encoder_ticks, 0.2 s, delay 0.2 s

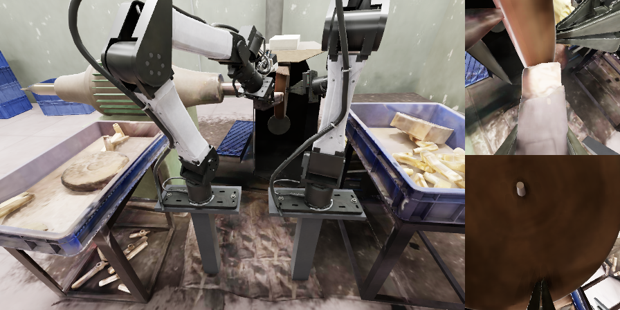R joints -19 95 61 -28 -72 46, 372 -109 528, 45 85 -27, -37 -9 -92, 0. L joints -28 68 51 -30 7 6, 292 -25 521, 56 -43 -71, -60 -80 1, 41. Camera -417 -8 762, 83 13 -54, 11 -99 -6
1827,3133,2738,1728,1230,2569,0,1729,2821,2630,1711,2128,2120,41

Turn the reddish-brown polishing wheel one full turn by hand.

1875,3132,2659,1841,1207,2531,0,1726,2810,2635,1721,2131,2121,0
